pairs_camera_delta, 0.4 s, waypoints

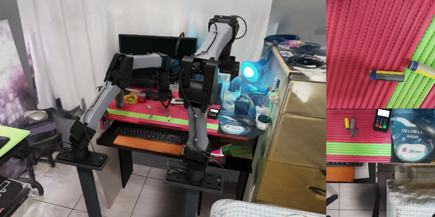R 222 -126 934, 10 55 83, 97 13 -20, 92. L 13 -32 1243, 8 81 58, 12 57 -81, 66. Camera 669, 0 -87 -50

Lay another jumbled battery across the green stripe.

R: position x=+0 y=+0 z=+0 | L: position x=+1 y=+49 z=+28 rotation rx=-3.7 ry=-0.6 rz=+3.4 grip=-9
